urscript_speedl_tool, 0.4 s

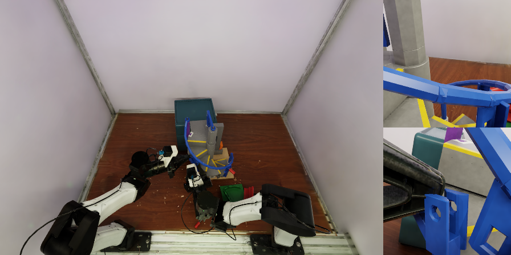R 14 688 360, -15 1 99, 96 -24 15, 29. L -17 638 375, 95 -1 33, 33 5 -94, 0. Camera 874, 0 77 64, 100 0 0

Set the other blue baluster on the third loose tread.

speedl(in_tool([0.000, 0.000, 0.001, 0.00, 0.00, 0.01]), a=5) # right
rq_move(226) # right
speedl(in_tool([0.001, 0.000, 0.000, 0.00, 0.00, 0.00]), a=5) # left
rq_move(255) # left
